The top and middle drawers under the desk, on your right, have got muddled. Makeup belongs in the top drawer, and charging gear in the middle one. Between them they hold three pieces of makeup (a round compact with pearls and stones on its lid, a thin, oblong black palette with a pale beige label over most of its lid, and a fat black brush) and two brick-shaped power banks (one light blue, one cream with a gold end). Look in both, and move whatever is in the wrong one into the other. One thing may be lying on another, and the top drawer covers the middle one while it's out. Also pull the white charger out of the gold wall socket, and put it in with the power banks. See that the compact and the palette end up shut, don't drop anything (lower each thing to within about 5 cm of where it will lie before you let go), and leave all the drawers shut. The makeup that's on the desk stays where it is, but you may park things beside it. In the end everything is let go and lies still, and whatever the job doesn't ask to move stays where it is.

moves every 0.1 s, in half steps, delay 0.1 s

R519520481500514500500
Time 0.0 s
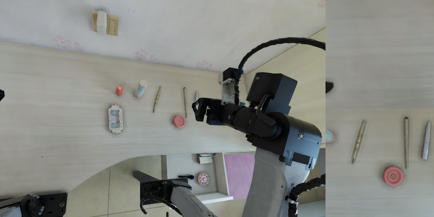C566 R571604288499589546600501502093 L435602282500588547600499502093

R539542463498528502500
R567568432498546502500
R584576417502560502500
R592580412504568500500
R594582416504568500500
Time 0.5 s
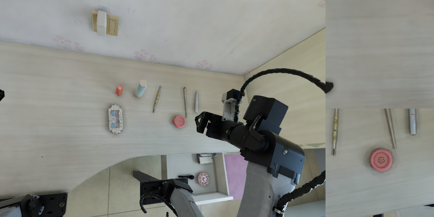C566 R581617276507591541597503478093 L435602282500588547600499502093

R596584420502568500500
R598586420502568498500
R596588420502566498500
R598586420502566496500
R600584421502566496500
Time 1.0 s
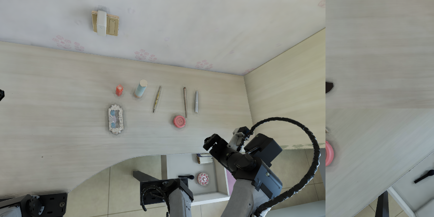C566 R600637256522593531576504435093 L435602282500588547600499502093

R602584421502564494500
R602586421500564494500
R604590419498564496500
R606588419498566494500
R610588415499568492500
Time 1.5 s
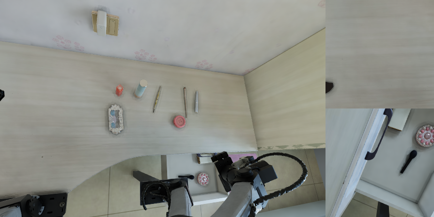C566 R616655239529594517543503410093 L435602282500588547600499502093

R599574425499560490500
R591562434499554488500
R565532460499534488500
R540510479499520488500
R519498491499510492500
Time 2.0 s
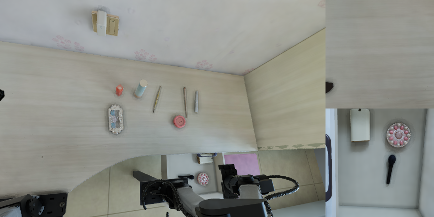C566 R633672225533594503507501400093 L435602282500588547600499502093

R508496495498506496500
R502500494
R500500494
R498500496
R498500496
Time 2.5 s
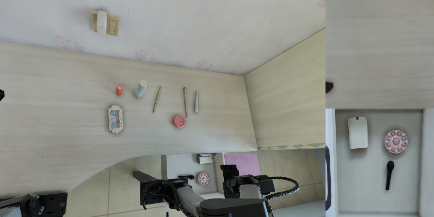C566 R635672224536593502504501400093 L435602282500588547600499502093

hold
hold
hold
R492530495500502504460
R486560493502504506460
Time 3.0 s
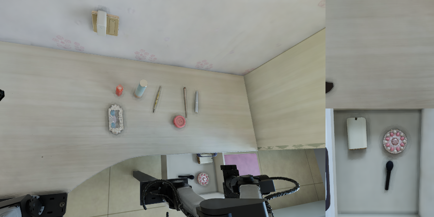C566 R635672224536593502503500400084 L435602282500588547600499502093

R479606489501506512467
R475634486501506514488
R483642489501506512494
R493640489504508506500
R503636492504508500500
